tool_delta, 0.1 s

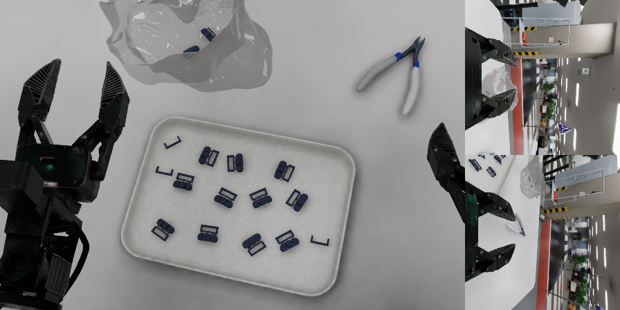R 238 709 320, -10 37 92, 99 0 11, 58. L -223 632 378, 12 0 99, 99 -1 -12, 60. Camera 852, -7 92 37, 100 7 0

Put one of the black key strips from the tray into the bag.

R499472506511492485479 L488510492488496505477
